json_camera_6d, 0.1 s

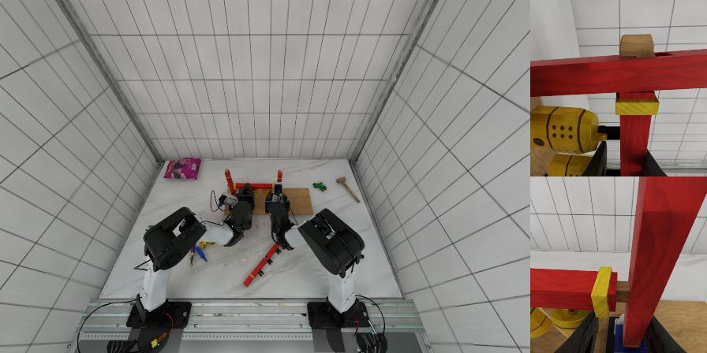R 50 73 838, -1 -65 76, 100 -1 0, 42. L -75 45 823, 2 -75 66, 0 -66 -75, 29. Camera 794, -1 -64 -77
{"right": {"position": [0.050, 0.073, 0.838], "rotation": [-0.012, -0.756, -0.654, 1.000, -0.013, -0.004], "gripper": 0.042}, "left": {"position": [-0.075, 0.045, 0.823], "rotation": [-1.000, -0.019, 0.012, 0.003, -0.661, -0.750], "gripper": 0.029}}

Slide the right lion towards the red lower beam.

{"right": {"position": [0.054, 0.073, 0.838], "rotation": [-0.008, -0.756, -0.654, 1.000, 0.004, -0.017], "gripper": 0.042}, "left": {"position": [-0.074, 0.043, 0.820], "rotation": [-1.000, -0.021, 0.023, -0.004, -0.651, -0.759], "gripper": 0.029}}
